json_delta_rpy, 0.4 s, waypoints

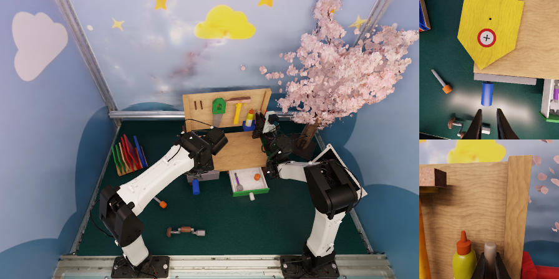R 513 -151 282, 93 25 27, 26 -97 0, 12. L 290 109 228, 38 11 -92, 20 -98 -3, 18. Camera -124 68 897, 63 -1 -77, -1 -100 1

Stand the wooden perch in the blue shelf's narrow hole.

{"right": {"position": {"x": -0.8, "y": -0.2, "z": -9.0}, "rotation": {"roll": 0.2, "pitch": 0.8, "yaw": 0.0}, "grip": 0.00}, "left": {"position": {"x": 0.1, "y": 0.2, "z": 0.1}, "rotation": {"roll": 0.1, "pitch": -0.1, "yaw": 0.0}}}
